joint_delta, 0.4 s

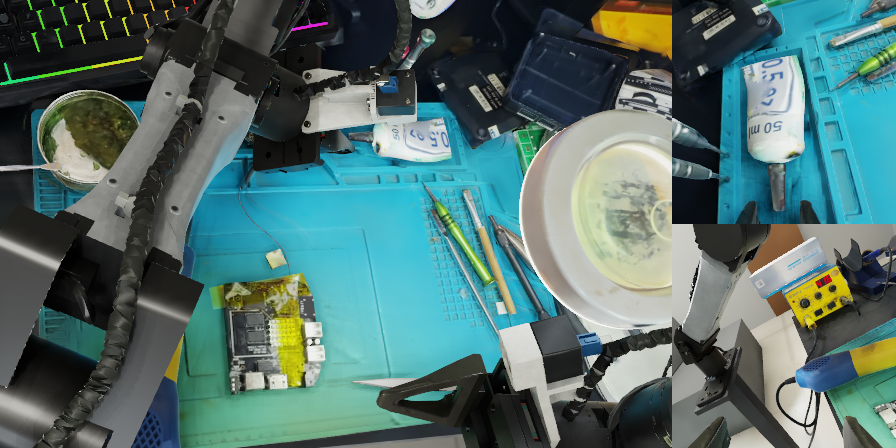R joints 29 103 17 82 -56 24, 216 -31 132, 9 100 -3, 88 -10 -46, 61. L joints -26 152 126 -30 41 60, 500 -54 22, 8 -77 -63, -98 6 -20, 24. Camera 151 200 707, 34 -31 -89, -10 -95 29

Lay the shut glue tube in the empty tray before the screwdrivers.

R500500500500500500501 L522411438466519529501
